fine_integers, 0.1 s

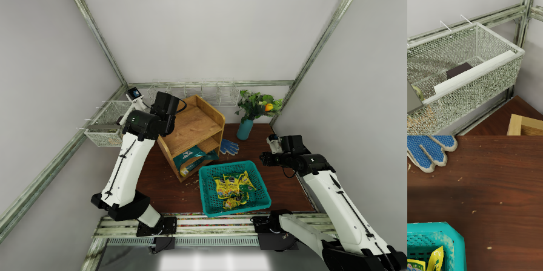R 276 -280 228, 56 6 -83, 7 -100 -2, 60. L 343 316 472, 61 75 -24, 78 -63 0, 62. Camera -40 57 789, 65 0 -76, -1 -100 -1
27613,-28015,22753,-29601,-1012,-9105,6012,34348,31550,47248,-19234,-9155,-15031,6197

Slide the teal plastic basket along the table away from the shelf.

24438,-28488,21799,-30104,-1579,-7275,5968,34727,35135,46478,-18663,-10202,-14357,6296
